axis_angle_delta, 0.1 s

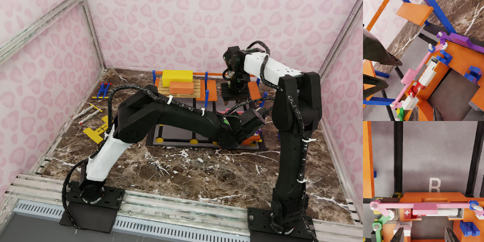R 411 -135 128, 21 4 -98, 16 -99 0, 41. L 314 -158 128, 85 -18 -50, -49 -64 -59, 16. Camera -278 -32 746, 67 10 -74, 15 -99 0

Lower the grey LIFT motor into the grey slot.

right position: 0.0 0.0 0.3; rotation: 0.43 -0.87 -0.23 0.4; gripper: 4.3
left position: 0.0 0.0 0.0; gripper: 1.6
